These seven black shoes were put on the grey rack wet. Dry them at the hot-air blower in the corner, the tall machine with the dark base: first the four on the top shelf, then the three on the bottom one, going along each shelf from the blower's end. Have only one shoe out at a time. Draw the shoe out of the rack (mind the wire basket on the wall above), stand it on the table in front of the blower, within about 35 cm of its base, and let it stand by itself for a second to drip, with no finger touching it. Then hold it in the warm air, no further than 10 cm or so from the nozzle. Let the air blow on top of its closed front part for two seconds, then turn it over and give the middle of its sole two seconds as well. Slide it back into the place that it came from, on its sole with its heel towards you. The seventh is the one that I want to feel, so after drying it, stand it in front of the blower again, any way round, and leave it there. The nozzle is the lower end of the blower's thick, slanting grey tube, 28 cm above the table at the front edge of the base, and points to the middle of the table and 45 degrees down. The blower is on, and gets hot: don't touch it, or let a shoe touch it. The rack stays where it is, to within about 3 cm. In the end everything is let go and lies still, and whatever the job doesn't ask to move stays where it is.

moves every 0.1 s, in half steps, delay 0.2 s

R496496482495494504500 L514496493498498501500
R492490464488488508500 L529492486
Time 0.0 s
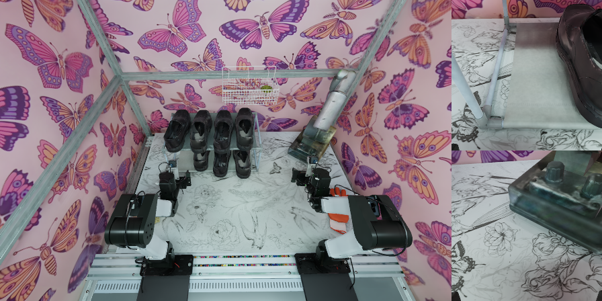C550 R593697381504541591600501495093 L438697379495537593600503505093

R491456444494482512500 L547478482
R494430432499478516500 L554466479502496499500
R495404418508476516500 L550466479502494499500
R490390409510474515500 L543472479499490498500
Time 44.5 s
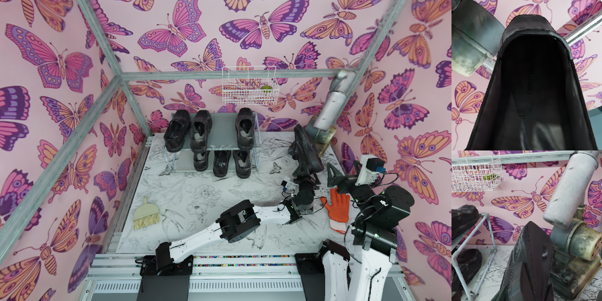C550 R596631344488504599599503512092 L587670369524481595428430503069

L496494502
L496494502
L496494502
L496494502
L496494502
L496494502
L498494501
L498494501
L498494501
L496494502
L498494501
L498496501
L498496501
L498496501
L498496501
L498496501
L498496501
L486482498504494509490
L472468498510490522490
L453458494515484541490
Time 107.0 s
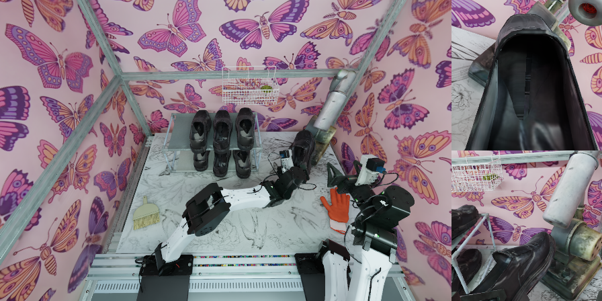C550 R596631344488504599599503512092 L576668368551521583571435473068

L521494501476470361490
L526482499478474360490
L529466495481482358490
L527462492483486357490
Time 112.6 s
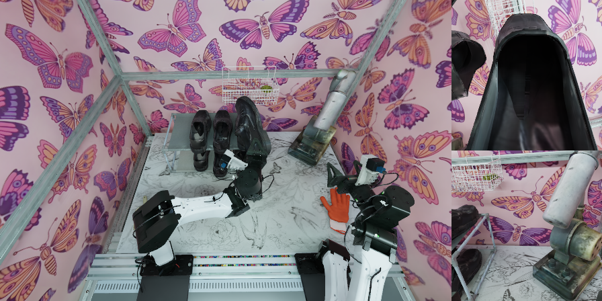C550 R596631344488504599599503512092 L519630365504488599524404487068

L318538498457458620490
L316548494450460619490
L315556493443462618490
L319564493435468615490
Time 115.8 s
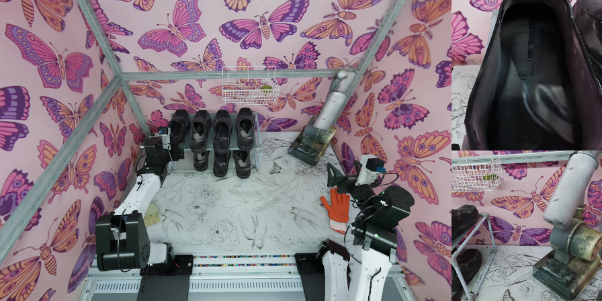C550 R596631344488504599599503512092 L436660390502540592600501498092

L599588396491484518500
L632604428491488513500
L627604451493484508500
L612594469498478505500
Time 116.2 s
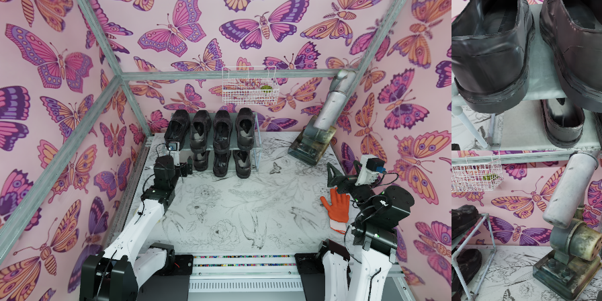C550 R596631344488504599599503512092 L452662372501534594600508496092

L608588475502476504500
L609586477505474502500
L611582476508474498500
L615574481513472494500
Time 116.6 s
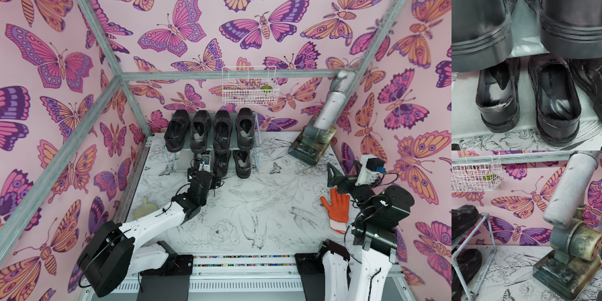C550 R596631344488504599599503512092 L480674367506533594599508491092

L623562484519474489500
L609556486520474486500
L592556488516476488500
L556552491511478495500
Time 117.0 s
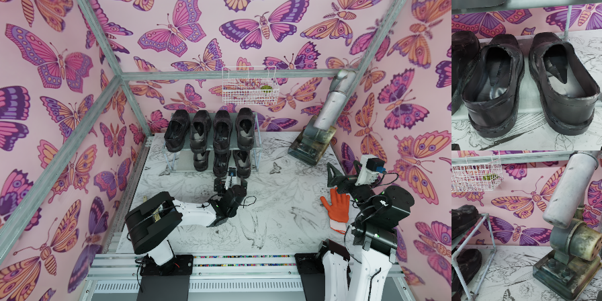C550 R596631344488504599599503512092 L507685363506528596600503493092

L536552492505482502500
L505548491501484511500
L486546493499486516500
L473544495496488520500
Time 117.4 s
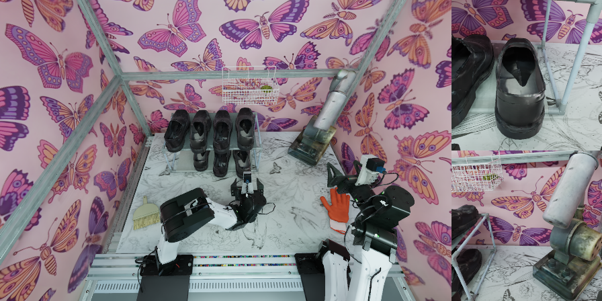C550 R596631344488504599599503512092 L522688362505520598600492497092

L472544493494490520500
L472548493493490523500
L472548493493490523500
L475546494493492523500
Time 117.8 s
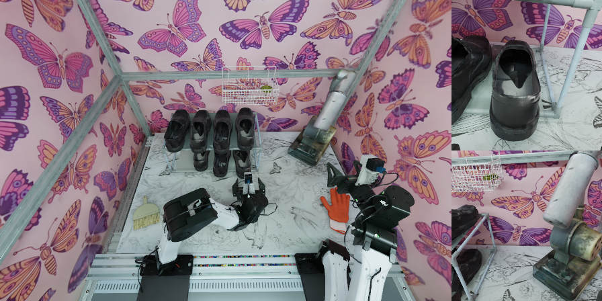C550 R596631344488504599599503512092 L523688362503518598599489498092

L481536493494496520500
L486524493495498513500
L490516494496500511500
L496510495496500506500
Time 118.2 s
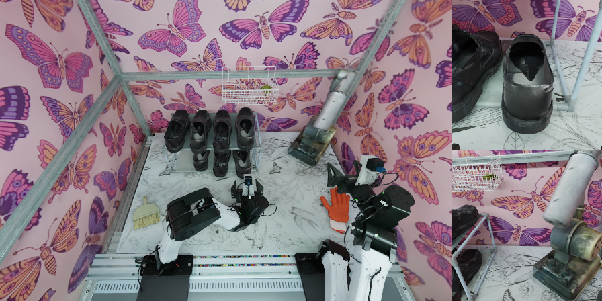C550 R596631344488504599599503512092 L521692362499520598600496502092

L499506498
hold
hold
L503496501
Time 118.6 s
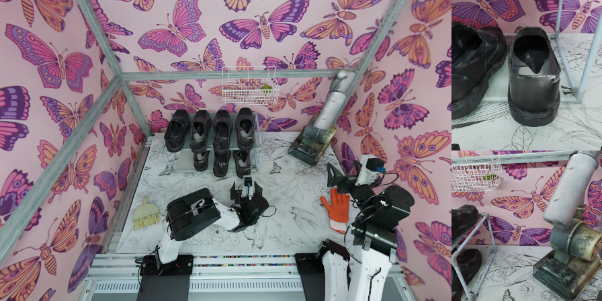C550 R596631344488504599599503512092 L519694361497522598600500503092

L503496501
L503496501
L503496501
L503496501
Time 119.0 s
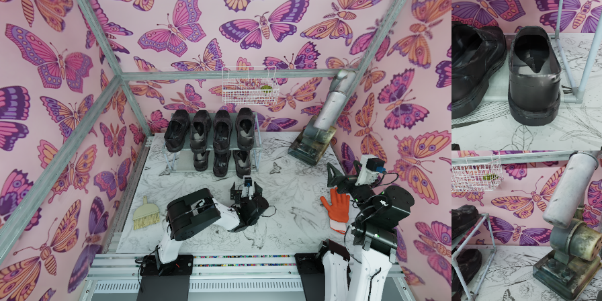C550 R596631344488504599599503512092 L519694361497522598600500503092

L503496501
L503496501
L508510525497504499500
L512524548493508499500
L514538582488510499500
L508546611487508500500
L511536617490506498500
L515526610493508499500
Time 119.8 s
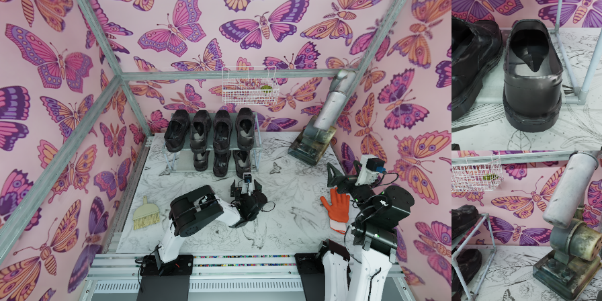C550 R596631344488504599599503512092 L520698368498525597600500502092

L519514586496508500500
L518506571498508501500
L513504551498508501500
L510506540499506503500
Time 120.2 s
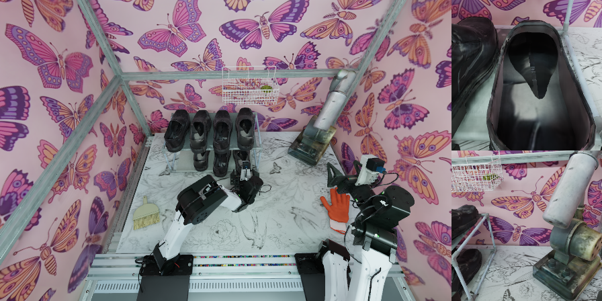C550 R596631344488504599599503512092 L520702385497528596600498504092

L506508526
L505508515
L502506510
L502506508
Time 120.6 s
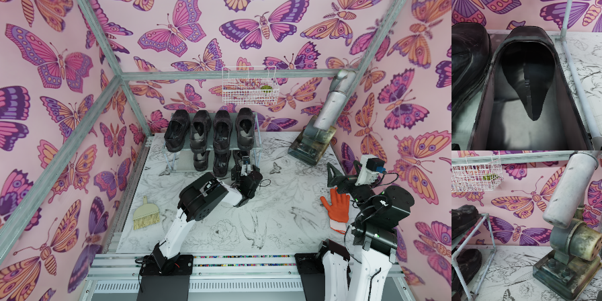C550 R596631344488504599599503512092 L521702390498528596600498503092

L502506508
L502506508
L502504508
L501500506
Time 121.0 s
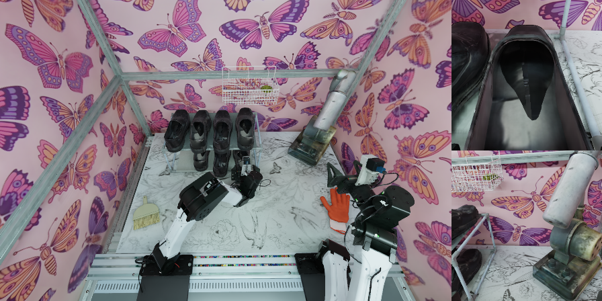C550 R596631344488504599599503512092 L521703390499529596600499502092

L502498504
hold
hold
hold
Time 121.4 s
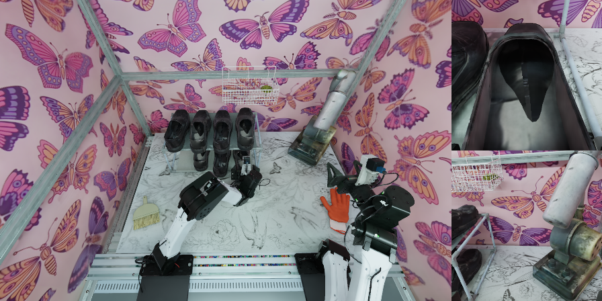C550 R596631344488504599599503512092 L521703391499529596600499501092

hold
L499500503500500500460
L496500506500500500460
L498500505500500500460
L500500504500500500460
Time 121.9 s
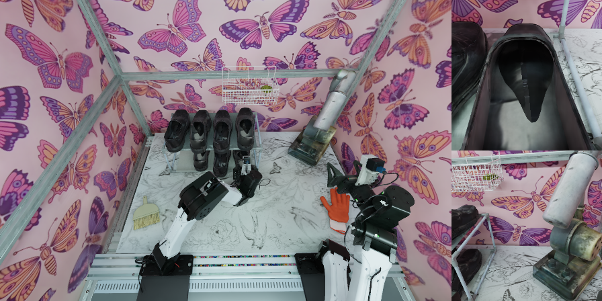C550 R596631344488504599599503512092 L521703391499529596600499501072

L497460499504496500460
L496422495508492498460
L492420473503494507490
L489420448499494516490
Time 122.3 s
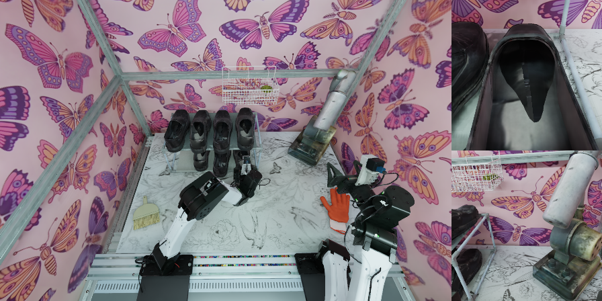C550 R596631344488504599599503512092 L521703392499529596600500501069

L484418434497494521490
L485416425498496523490
L480414425499498525490
L473414424499496527490
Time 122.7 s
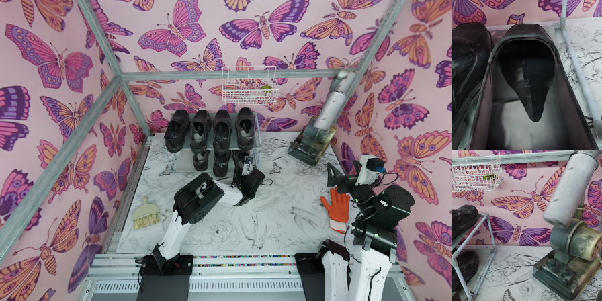C550 R596631344488504599599503512092 L521699385498535594599510499069

L467414421500498529490
L462414416500498533490
L458412407499504536490
L455410402498506538490
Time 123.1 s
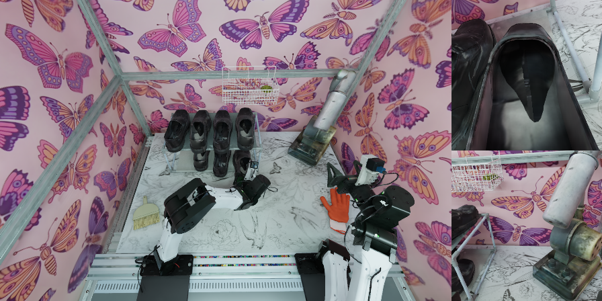C550 R596631344488504599599503512092 L521694373498543590596525491069

L450412395497512539490
L448416394495514540490
L465418393491522527490
L482420393485530516490
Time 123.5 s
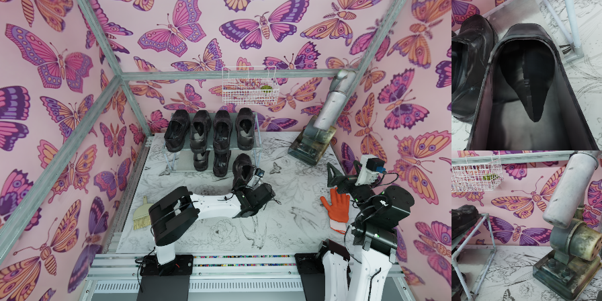C550 R596631344488504599599503512092 L519687357500551586588542476069

L540408417485540478490
L591392439487544444490
L633376486498542417490
L658362520512538399490
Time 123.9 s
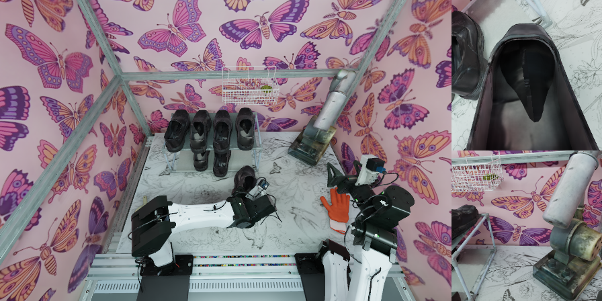C550 R596631344488504599599503512092 L520682341511562578578544454069

L667358549526536392490
L664360570536534390490
L649394580543532400490
L634418576547534407490
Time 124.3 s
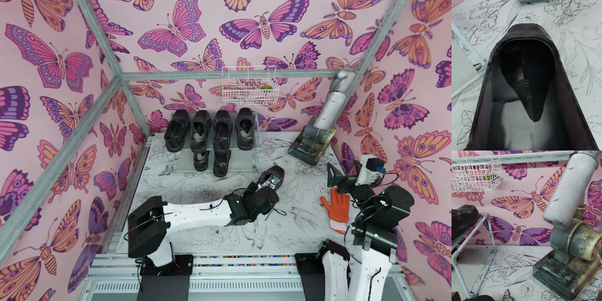C550 R596631344488504599599503512092 L540674342547554570577514438069

L610448563546530420490
L594458553547526427490
L568464536542518438490
L551466522534512446490
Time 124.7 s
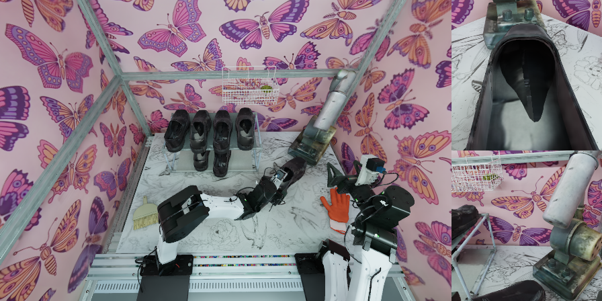C550 R596631344488504599599503512092 L558685354567535566570501429069

L535442512529508453490
L528422511525504455490
L522410509523502460490
L519412511520500464490
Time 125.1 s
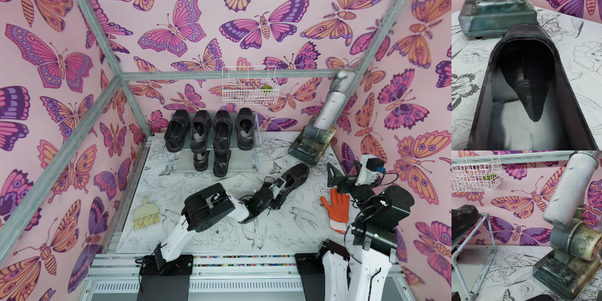C550 R596631344488504599599503512092 L563703357572530563565501424069

L512444507513500476490
L506476504506500488490
L505490496504502494490
L503504488500502500490
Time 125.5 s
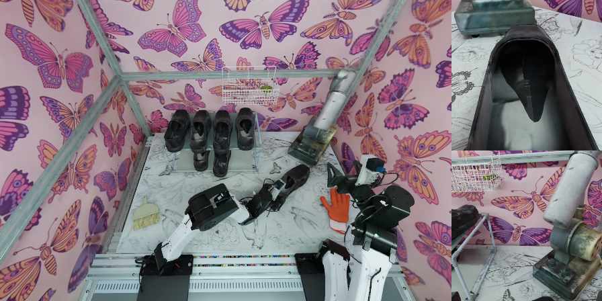C550 R596631344488504599599503512092 L563705357573528563565500424069

L504504489
L504502489
L501502493
L501502493
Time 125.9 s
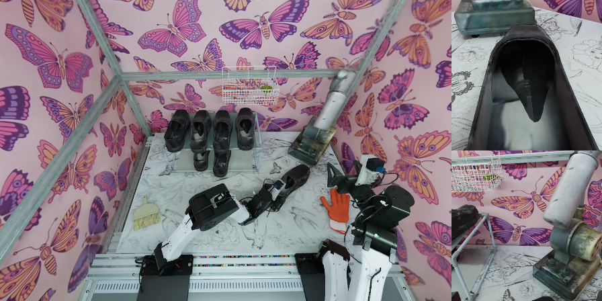C550 R596631344488504599599503512092 L564705357573527563565500424069

L501502493500500500525
L501502493500500500525
L500502496500500500522
L500502496
L500502496
